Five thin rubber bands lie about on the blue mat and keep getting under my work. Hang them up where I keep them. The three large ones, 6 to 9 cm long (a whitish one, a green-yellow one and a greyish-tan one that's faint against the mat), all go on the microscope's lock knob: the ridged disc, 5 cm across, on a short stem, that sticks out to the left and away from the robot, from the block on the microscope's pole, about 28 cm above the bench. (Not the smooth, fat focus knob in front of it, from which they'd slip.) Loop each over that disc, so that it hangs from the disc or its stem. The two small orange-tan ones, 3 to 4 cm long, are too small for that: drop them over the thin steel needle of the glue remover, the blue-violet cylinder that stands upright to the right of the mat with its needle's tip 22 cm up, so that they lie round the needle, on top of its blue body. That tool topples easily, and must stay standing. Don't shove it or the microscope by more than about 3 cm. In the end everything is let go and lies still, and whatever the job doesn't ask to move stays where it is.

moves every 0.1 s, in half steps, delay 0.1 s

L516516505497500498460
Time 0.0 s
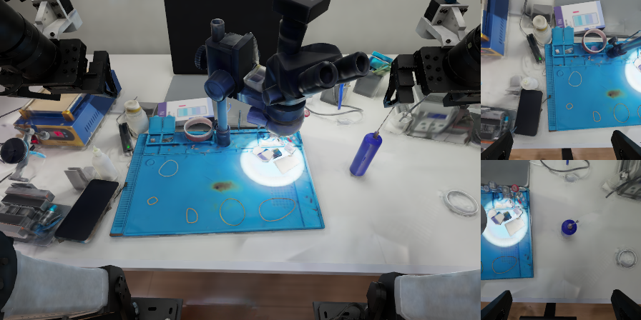C549 R574562337501589545600500498095 L438560343503588547600497499094

L530530513493500496460
L558562507489496495460
L577580500488492497465
L586602482487488498474
L581604472490486501491
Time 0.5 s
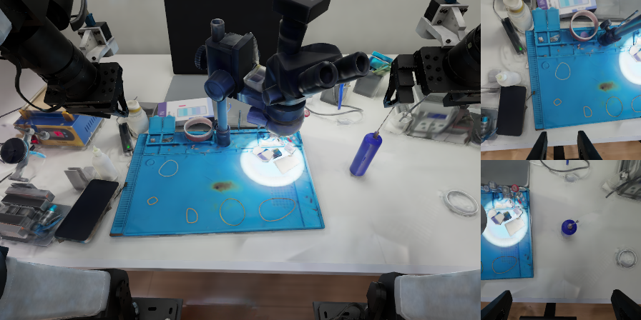C549 R574562337501589545600500498095 L449572342507592537600494495026

L574608465493484503500
L568612466493486503500
L566616465495486504500
L568616463495488504500
L580610466495490504500
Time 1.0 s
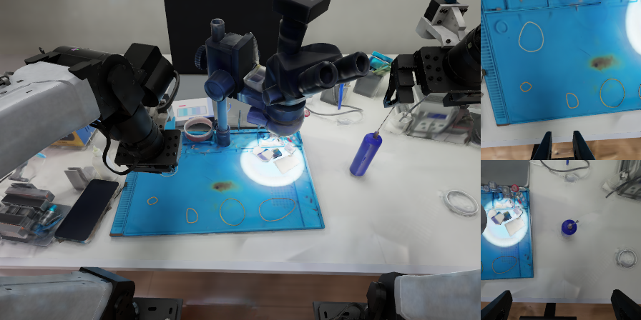C549 R574562337501589545600500498095 L467599331505597523600497495022

L588604472495490504500
L598588497498488503500
L597574516501484503500
L571554527504482501500
L545540530508484498500
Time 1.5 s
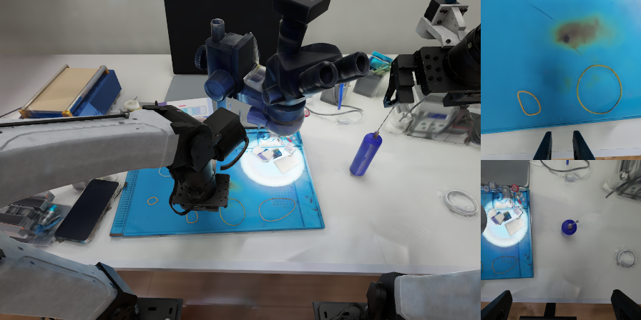C549 R574562337501589545600500498095 L485621324500599514600501493022

L522512529511488498500
L510500521510492499500
L501498513506494502500
L498498506505496503500
L495498504
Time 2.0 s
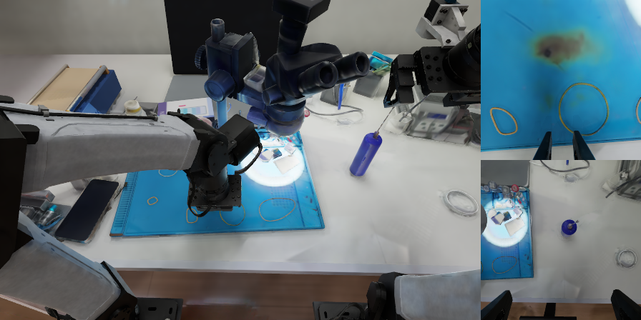C549 R574562337501589545600500498095 L490624327502598518600498499022

L493500503501498506500
L494500501
L496500499
hold
hold
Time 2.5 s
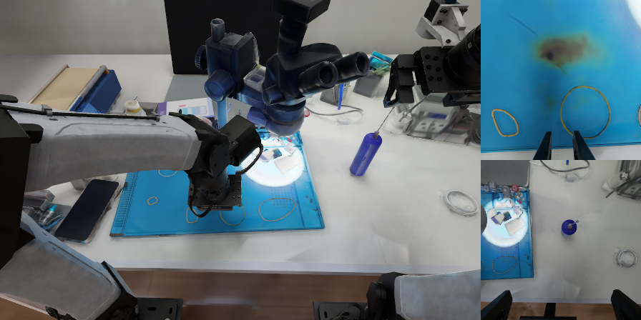C549 R574562337501589545600500498095 L489625328501598519600500500022

hold
hold
hold
hold
hold
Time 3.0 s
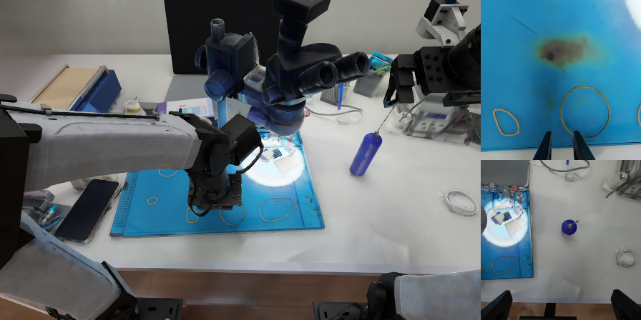C549 R574562337501589545600500498095 L489624328500598519600500500022

L501516510
L503532521
L503540521
L503538517
L502532511503502495500
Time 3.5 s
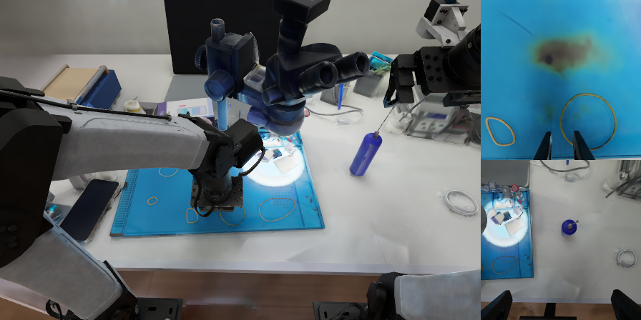C549 R574562337501589545600500498095 L490628329498598517600502500022

L497532505
L494532501
L494530498
L493524496500502500495
L492522494500502500495
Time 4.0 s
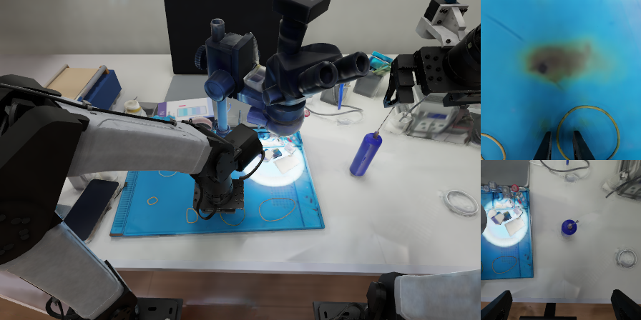C549 R574562337501589545600500498095 L490631330499598519600501500021

L492522494499502497495
L493522496499502497495
L494522494499502497495
L496522495499502497495
L496522495498502496495
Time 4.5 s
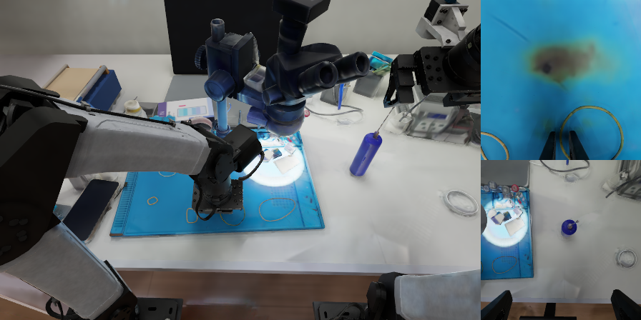C549 R574562337501589545600500498095 L489631330498598519600502500014

L499522494498502496495
L499522494498502496495
L501522496498502496495
L503522495497502493495
L503522495497504493500
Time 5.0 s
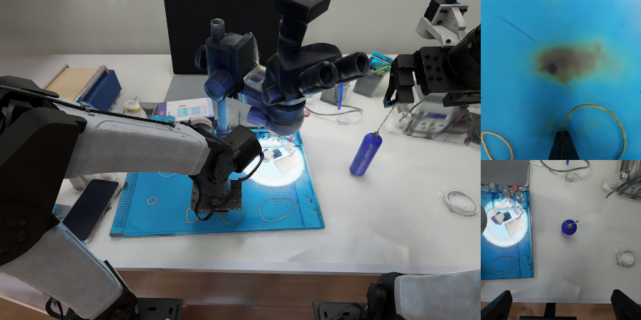C549 R574562337501589545600500498095 L488631330497598520600503500002

L506522494497504493500
L506522494497504493500
L506522494497502493500
L507506497496502492509
L510490499496502492500
L508468498496502492500
L508446498497502493500
L505444489497502493500
L500450478
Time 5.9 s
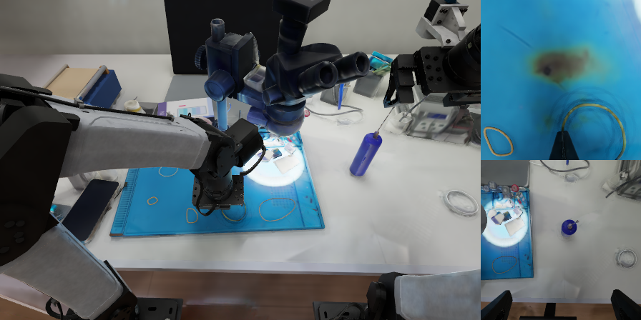C549 R574562337501589545600500498095 L490627331498598520600502500002

L495472475
L496486481
L501492488
L504494491
L506492494
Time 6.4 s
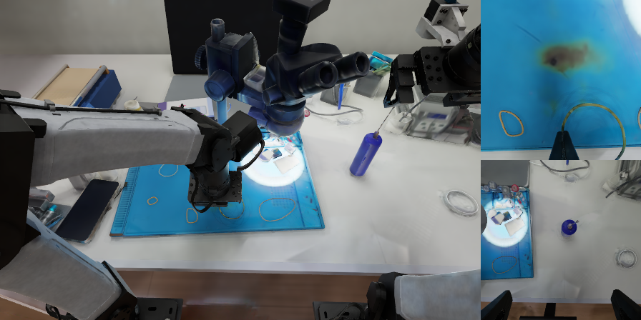C549 R574562337501589545600500498095 L489623329498598519600502500002

L506492494
L505492496
L504494498
hold
hold
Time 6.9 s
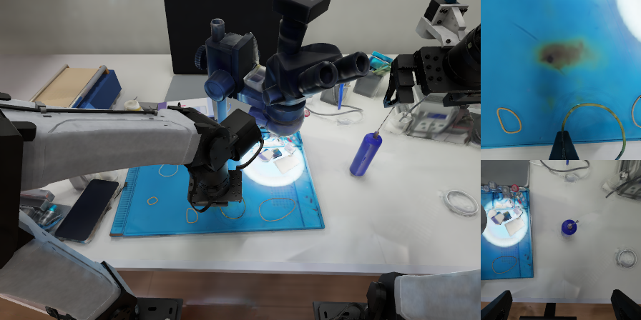C549 R574562337501589545600500498095 L490622328501598519600500499002

hold
hold
L488486504499502497507
L478468507499502494500
L452448528500506486500
L431434550501508477500
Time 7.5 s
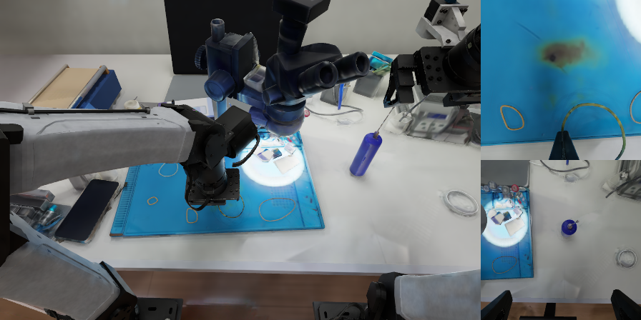C549 R574562337501589545600500498095 L488620329503598518600497500002

L423420576504516472500
L430412588511526469500
L448404597517536471500
L457402598522540471500
L464406601523544472500
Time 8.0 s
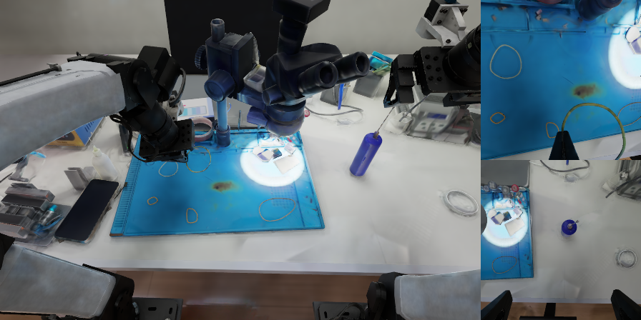C549 R574562337501589545600500498095 L470601347521594527598479500002

L464408601526544472500
L469406602533546472500
L472402604539548473500
L482398608548554472500
L487398611554556469500
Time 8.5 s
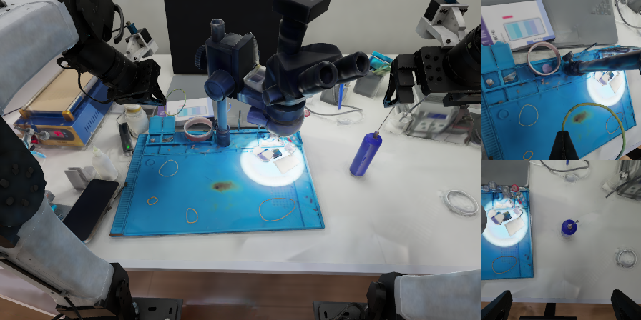C549 R574562337501589545600500498095 L460579370541582540591466476002

L502408602557560468500
L517418590560560468500
L537442560550554471500
L546462535543544475500
L536478519530530484500
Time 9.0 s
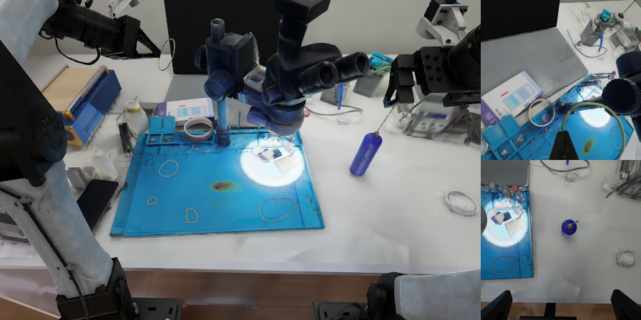C549 R574562337501589545600500498095 L459564388566559547573465442002

L521486516522520488500
L513498513514512493500
L508502513511510495500
L506506513508508496500
L505506511508508496500
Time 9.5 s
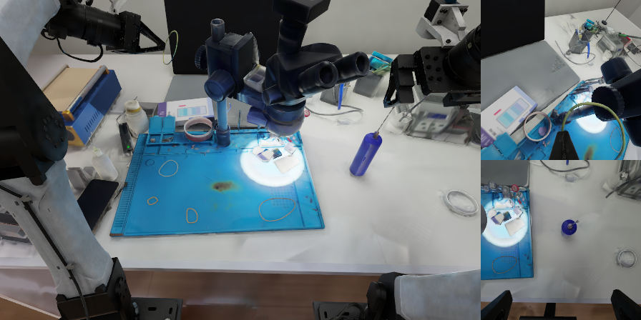C549 R574562337501589545600500498095 L461561389572552546567467433002

L502508511505506496500
L502510508
L500510507
L499506502
hold
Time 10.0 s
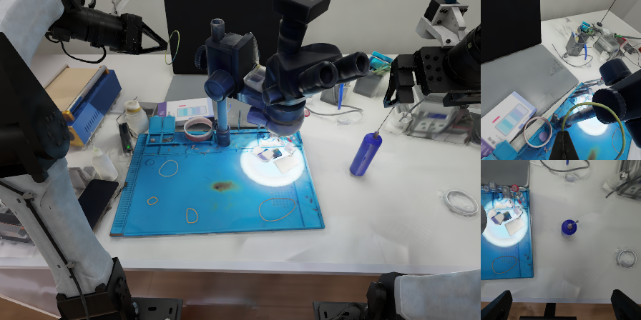C549 R574562337501589545600500498095 L462561391574549545564468430002

hold
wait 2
L514498493
L529500488
L545496482
L556478477
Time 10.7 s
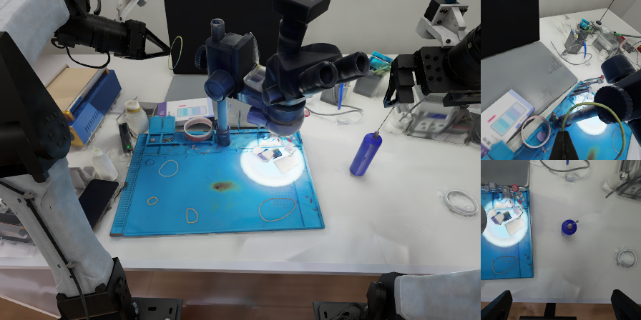C549 R574562337501589545600500498095 L464565390575550543563465431002

L552470484507498500500
L542474494507498497500
L528492509502502494500
L521506519497508491500
L521514523492516483500
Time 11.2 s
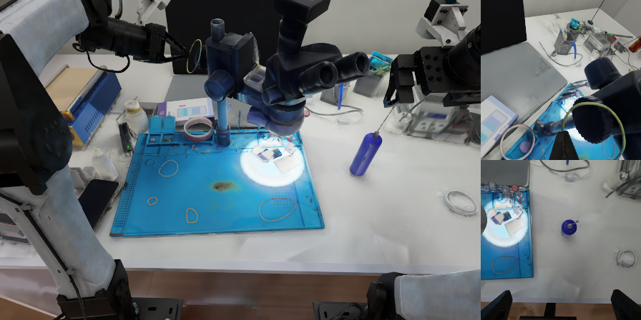C549 R574562337501589545600500498095 L474565388578548540559463428002

L524520525488522478500
L531518515487526477500
L532514507488526478500
L535510497490524479500
L540506490490522482500
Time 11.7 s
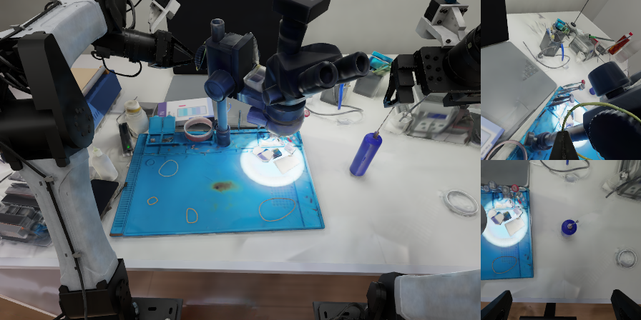C549 R574562337501589545600500498095 L478571393588539527544451425002

L542504487491520485500
L544502488493518486500
L539500488492516487500
L537498488493514488500
L528494490496510492500
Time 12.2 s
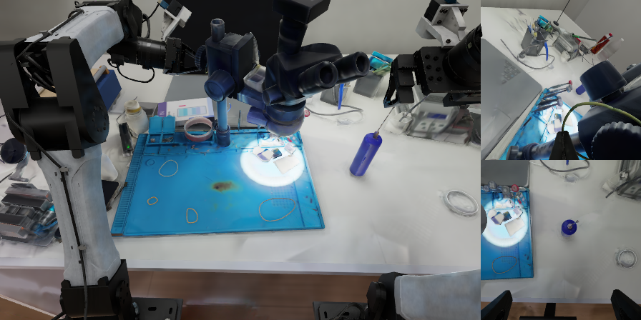C549 R574562337501589545600500498095 L484574393594532515531444423002

L518494490496506495500
L512492493
L509492494
L509492494
L509492494
L508494496
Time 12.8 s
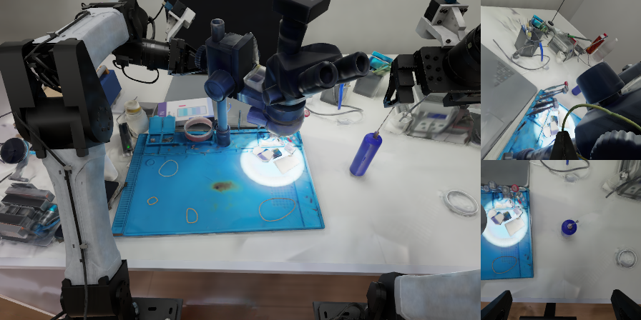C549 R574562337501589545600500498095 L486574392595530513528443423001

L508494496
L505496496
hold
hold
hold
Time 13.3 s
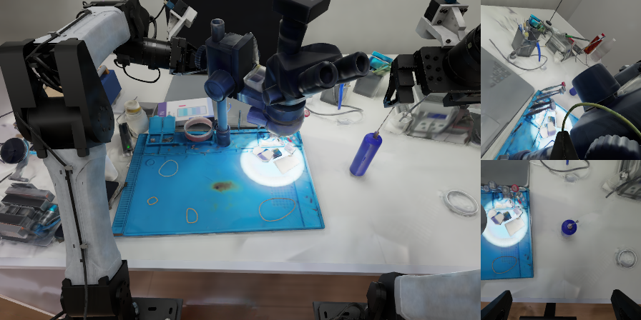C549 R574562337501589545600500498095 L487573392595529511527442423001

hold
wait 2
L497502505500500500514
L497504508500500500508
L497504508
L498502503
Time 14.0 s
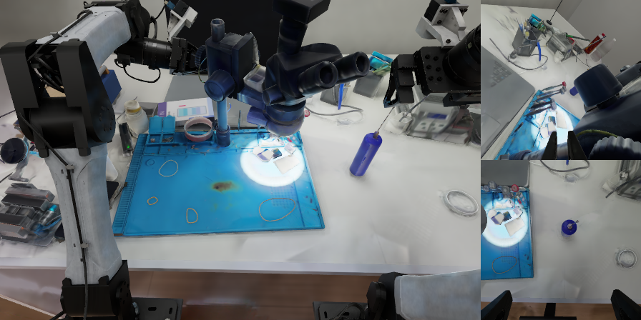C549 R574562337501589545600500498095 L487574392595529511527442424010

L476494503
L456490505504500501500
L431516507511498519511
L410550503512494539511
L406602469498486565507
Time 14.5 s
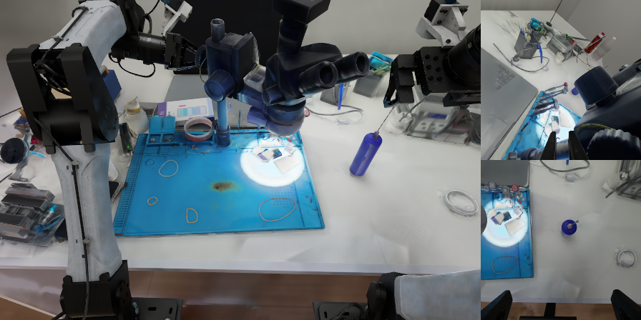C549 R574562337501589545600500498095 L483572394594531512528446421016

L410642436482480586500
L405652408473472599500
L392626409482466608500
L378608420491460612500
L368608425493454613500
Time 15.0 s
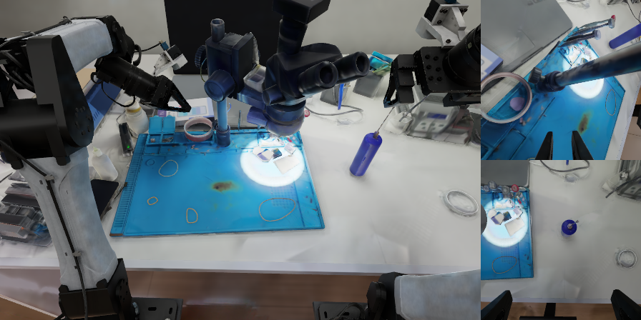C549 R574562337501589545600500498095 L468598377568573511560453435019

L374612436495458602500
L382610446497462592500
L408590473503472569500
L429566491509480549500
L450528510514486533500
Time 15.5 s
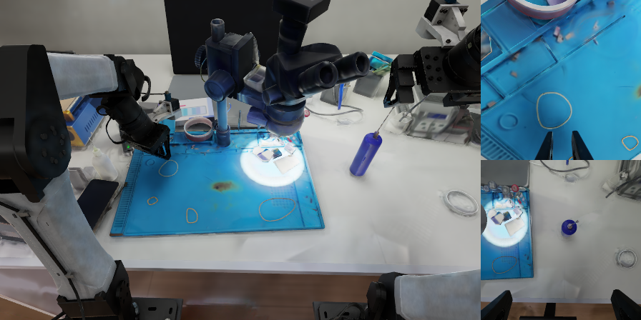C549 R574562337501589545600500498095 L453620361523597509585485450019

L464506515515490522500
L472492513513492516500
L477490509510494514500
L479490503507494512500
L481492500505496511500
